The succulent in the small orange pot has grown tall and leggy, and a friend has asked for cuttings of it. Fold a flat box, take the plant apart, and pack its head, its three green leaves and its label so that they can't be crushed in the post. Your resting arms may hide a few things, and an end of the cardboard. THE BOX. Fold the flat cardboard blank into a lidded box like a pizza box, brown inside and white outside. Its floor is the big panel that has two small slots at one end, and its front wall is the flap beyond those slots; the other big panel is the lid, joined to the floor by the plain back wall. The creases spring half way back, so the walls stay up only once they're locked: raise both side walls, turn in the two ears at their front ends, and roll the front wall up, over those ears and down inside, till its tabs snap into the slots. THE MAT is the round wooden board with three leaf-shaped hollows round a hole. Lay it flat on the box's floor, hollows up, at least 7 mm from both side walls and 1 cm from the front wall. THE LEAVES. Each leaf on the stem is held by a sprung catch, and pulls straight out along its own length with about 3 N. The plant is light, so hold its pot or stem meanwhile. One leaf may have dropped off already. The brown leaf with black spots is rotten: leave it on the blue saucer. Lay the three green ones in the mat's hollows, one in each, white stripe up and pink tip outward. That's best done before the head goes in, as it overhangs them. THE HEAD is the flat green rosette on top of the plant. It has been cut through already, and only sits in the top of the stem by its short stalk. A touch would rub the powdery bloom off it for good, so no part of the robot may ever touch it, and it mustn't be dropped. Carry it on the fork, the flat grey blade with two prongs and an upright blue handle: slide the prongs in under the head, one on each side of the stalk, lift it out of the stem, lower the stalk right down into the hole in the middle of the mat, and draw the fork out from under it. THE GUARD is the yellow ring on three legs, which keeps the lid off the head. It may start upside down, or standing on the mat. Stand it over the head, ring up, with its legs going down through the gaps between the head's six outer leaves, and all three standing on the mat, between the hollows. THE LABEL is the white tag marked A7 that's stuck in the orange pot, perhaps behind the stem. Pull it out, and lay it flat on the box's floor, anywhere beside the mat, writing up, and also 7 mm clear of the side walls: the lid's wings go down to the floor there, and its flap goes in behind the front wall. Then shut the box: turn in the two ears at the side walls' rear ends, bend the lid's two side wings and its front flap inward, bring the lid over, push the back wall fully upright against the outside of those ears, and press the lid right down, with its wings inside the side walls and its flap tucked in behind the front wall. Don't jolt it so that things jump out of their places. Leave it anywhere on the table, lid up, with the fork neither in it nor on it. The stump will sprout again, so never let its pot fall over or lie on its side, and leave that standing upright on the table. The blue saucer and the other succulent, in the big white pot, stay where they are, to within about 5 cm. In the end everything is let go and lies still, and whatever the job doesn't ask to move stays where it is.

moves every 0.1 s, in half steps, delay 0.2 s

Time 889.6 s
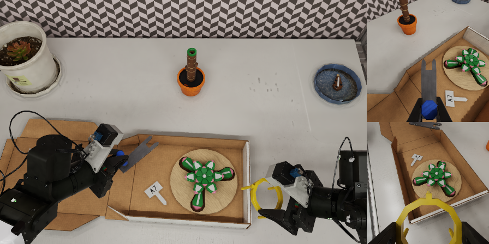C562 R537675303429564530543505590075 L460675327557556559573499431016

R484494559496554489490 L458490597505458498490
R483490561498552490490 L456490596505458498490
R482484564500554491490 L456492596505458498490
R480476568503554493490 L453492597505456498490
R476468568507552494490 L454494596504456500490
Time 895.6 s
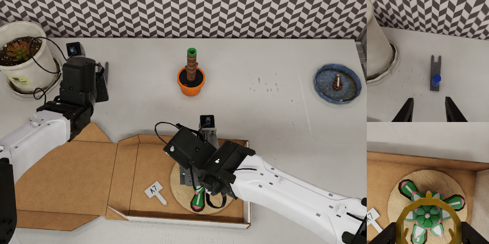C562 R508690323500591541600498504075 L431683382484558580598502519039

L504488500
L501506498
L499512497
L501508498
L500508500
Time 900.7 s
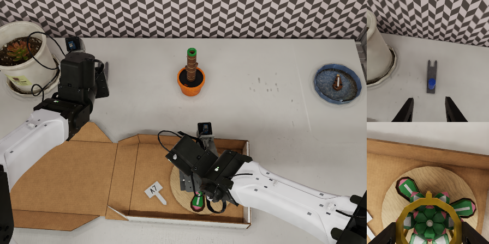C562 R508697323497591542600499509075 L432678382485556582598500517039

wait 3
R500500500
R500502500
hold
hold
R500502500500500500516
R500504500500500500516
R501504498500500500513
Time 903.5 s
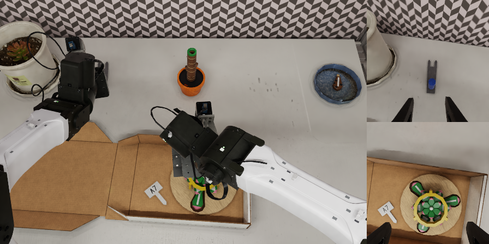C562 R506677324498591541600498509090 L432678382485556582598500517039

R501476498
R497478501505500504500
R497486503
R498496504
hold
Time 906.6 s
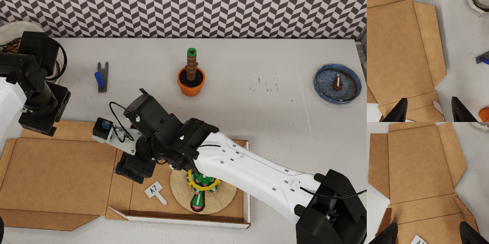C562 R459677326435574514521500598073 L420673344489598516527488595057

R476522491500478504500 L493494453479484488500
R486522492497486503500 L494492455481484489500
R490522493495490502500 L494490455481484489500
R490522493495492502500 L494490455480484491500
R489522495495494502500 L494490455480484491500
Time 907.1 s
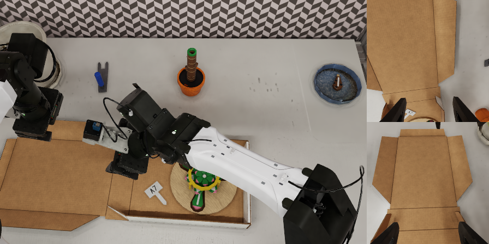C562 R454677326431572509510497599072 L419673339495600508516493598058

R491520496496494500500 L495490458482486492500
R494512499 L495494463484490493500
R496502500 L497494468486494496500
R497494503 L498494471487498499500
R497492503 L500492471487498499500
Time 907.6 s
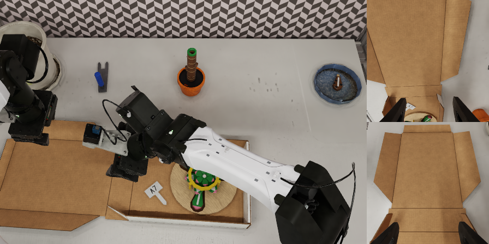C562 R453680325431572505506500600072 L418673337500600504508496600058

R497494503 L500494471487498499500
L499494473487498499500
L497494477489498499500
L498494481491498500500
L497498488
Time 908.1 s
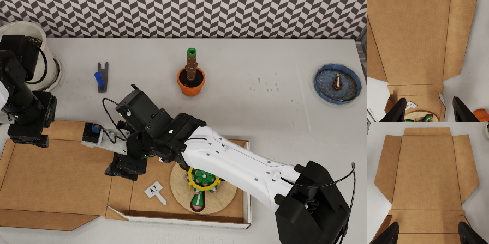C562 R453679325430572505506499600072 L418672335500600502507498600058

L499500493
hold
hold
hold
hold
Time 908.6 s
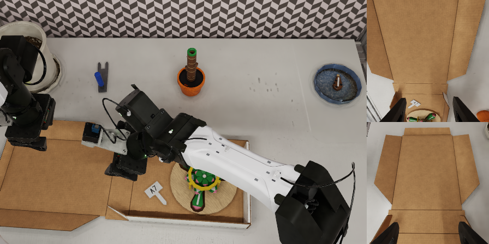C562 R453679325430572505506499600072 L418671333500600498507502600058

hold
R480520500 L497514516
R458542501 L493526530
R444558503500504500500 L491534540
R440572497 L490538550
R440572492 L490538555506504501500
R444556497 L491532553509504500500
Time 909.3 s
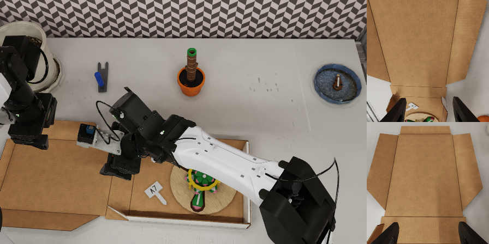C562 R448686327431572505506499600072 L417676336501600495505505600058

R461558504503506503500 L490536557509504500500
R476566504503506503500 L488540560509504500500
R488552503 L492532551506504501500
R495564498 L491538553506506501500
R498572495 L491540558506506501500
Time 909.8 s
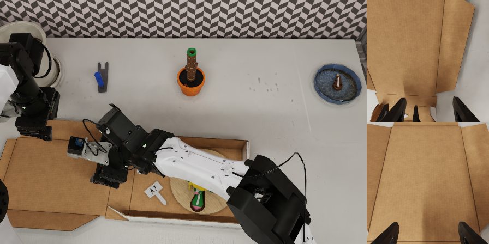C562 R440698326430571506506498600072 L415683345501600496504504600058

R499574493 L487548567506506501500
R504574491 L485554572506506501500
R504552491 L490566550504506500500
R504532491 L496574529504506500500
R501518492 L499580511504504500500
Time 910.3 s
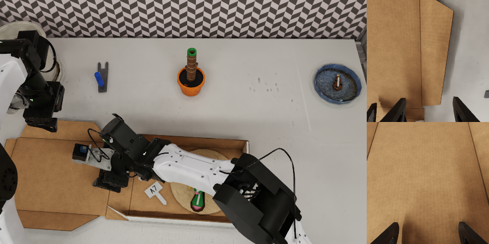C562 R439709327430571506507498600072 L412693355501600496505503600058

R504516491 L500590504
R507518490 L499578497504504500500
R508520488495502496500 L498564490506504501500
R505518489495502496500 L497528477506504501500
R504512491 L497496472508504501500
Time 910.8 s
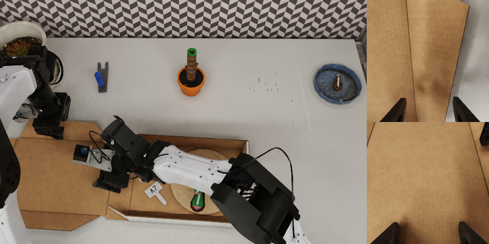C562 R439710327429570507507498600072 L412708354501600495505505600058

R504512491 L496462470511504501500
R505512494 L498448462508504501500
R506510496 L497452448504506500500
R508510497 L497462435
R508510497 L496472421
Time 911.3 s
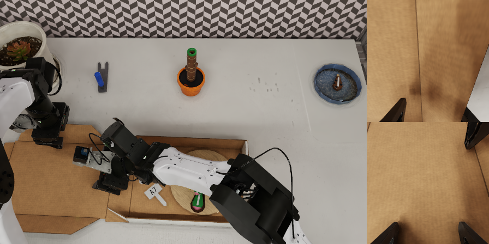C562 R438710326429570507508499600072 L411708349501600498505502600058

R507510499 L498480413
R507510499 L499488434496504500500
R507510499 L501494454496504500500
R507510499 L503470488496506500500
R507510499 L502444505496506500500
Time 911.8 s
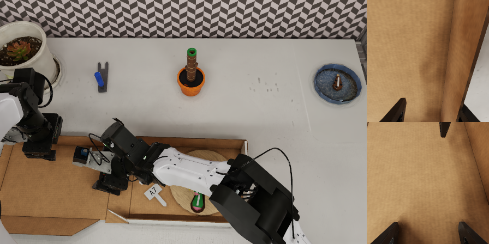C562 R438710326429570506508499600072 L411703339501600500504499600058

R507508499 L504420520497506501500
R507510499 L502434486
R507510499 L503462435491506500500
R507510499 L502486413487506499500
R507508499 L500484408494504499500
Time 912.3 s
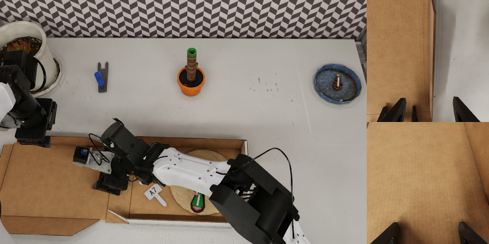C562 R438710326429570506508499600072 L410693343500600503505497600058

R507508499 L496488412
R507508499 L497496404
R508510497 L496500408504506502500
R507510499 L496500412506506501500
R507508499 L495502414506506501500
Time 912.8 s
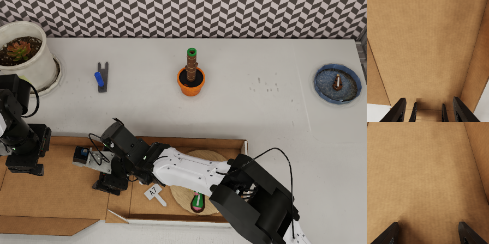C562 R438710326429570507508499600071 L410692324501600496504504600058

R507508499 L495504414506506501500
R507508499 L495506414506508501500
R507508499 L496506412504508502500
R507508499 L497520415502508501500
R507508499 L498532413500508500500
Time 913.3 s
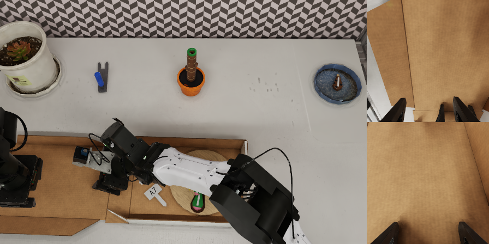C562 R438710326429570507508499600071 L409692306501600498504501600058

R507508499 L499536429498508499500
R507510499 L500552461500508500500
R507510499 L501570487502508501500
R507508499 L502582505504508502500
R507508499 L499580522506506501500
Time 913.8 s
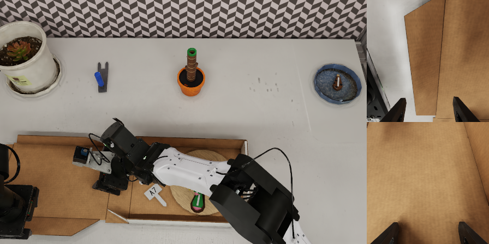C562 R438710326429570507508499600071 L408698292501600497504503600058

R505508498 L498546548512506503500
R505508498 L498516563514506504500
R505508498 L501484566512506503500
R505506498 L503464572514504502500
R505506498 L501460584518502504500
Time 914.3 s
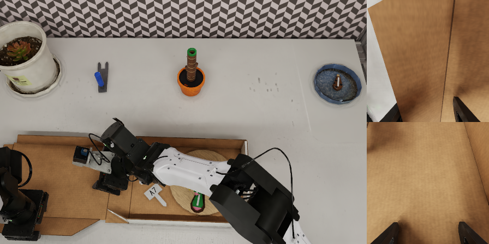C562 R438710326429570507508499600071 L408709292502600492505508600059

R503506497 L502470587519502502500
R503506497 L503482580517502501500
R503506497 L503492561515502500500
R503506497 L505494553515502500500
R503506497 L506494549515502500500
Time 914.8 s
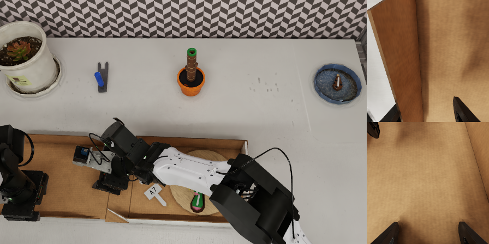C562 R438710326429570507508499600071 L408704302501600492505508600059

R503506497 L507494552515504500500
R503506497 L505494551515504500500
R503506497 L505492551515504500500
R503506497 L505492553515504500500
R503506497 L507490558517504501500
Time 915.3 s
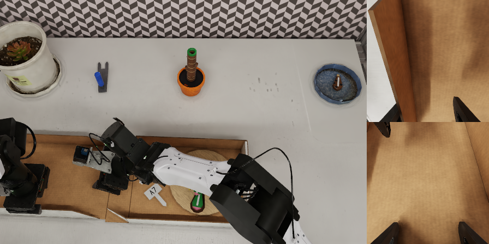C562 R438710326429570507508499600071 L408704305501600492505508600059

R503506497 L505490553519502502500
R503506497 L505492546519502502500
R503506497 L503494541517502501500
R503506497 L504494539517504501500
R503506497 L504494539517504501500
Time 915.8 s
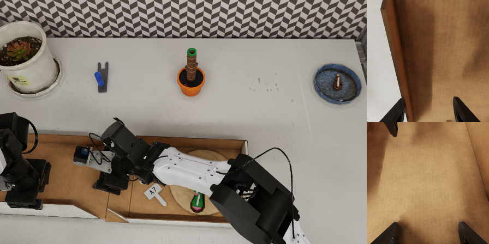C562 R439710326429570507508499600071 L409703308501600491505509600059

R503506497 L504494539517504501500
R503506497 L504494535517504501500
R503506497 L501496527513502501500
R503506497 L500496520509500500500
R503506497 L499496513506500501500
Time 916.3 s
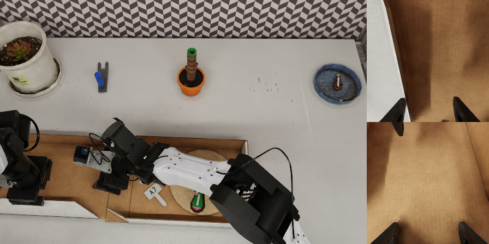C562 R439710326429570507508499600071 L409703311501600495506505600059

R503506497 L500498504
R503506497 L500500496
R503506497 L501500494
R503506497 L501500494
R503506497 L501500492
